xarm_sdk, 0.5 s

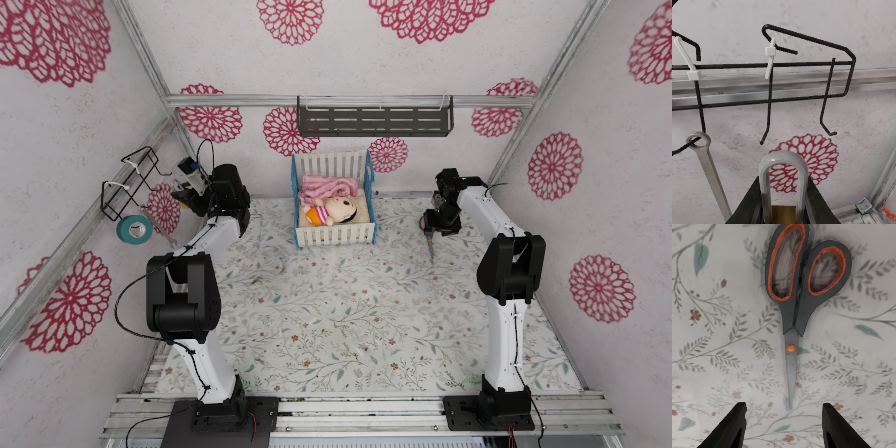R 497 -274 86, 17 1 -99, -7 -100 -3, 56. L 473 482 308, 23 97 0, 97 -23 -1, 28. Camera -57 52 804, 64 1 -77, 0 -100 -1
right.set_servo_cartesian([496.9, -273.6, 86.0, -178.5, -9.5, -4.3])
right.set_gripper_position(517)
left.set_servo_cartesian([472.7, 482.2, 307.6, -112.5, -89.4, 9.4])
left.set_gripper_position(259)

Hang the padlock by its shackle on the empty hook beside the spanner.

right.set_servo_cartesian([486.0, -280.0, 68.5, -180.3, -4.9, -3.6])
right.set_gripper_position(512)
left.set_servo_cartesian([470.7, 491.4, 304.5, -111.6, -88.9, 10.0])
left.set_gripper_position(0)
